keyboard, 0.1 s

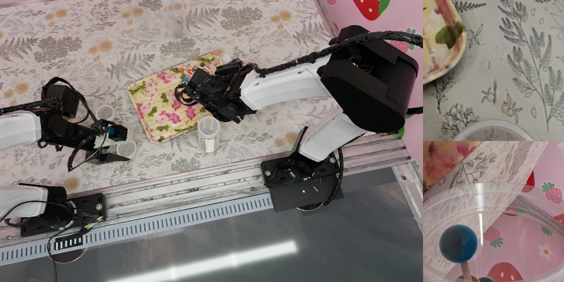R 79 614 444, 26 42 87, -36 -79 49, 54. L -228 686 246, 69 72 3, -2 6 -100, 56. Camera 710, 1 93 36, 100 -1 0

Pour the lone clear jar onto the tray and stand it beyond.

R> a4 w2 k2 q2 l4 x15 L> r2 s2 k1 z21
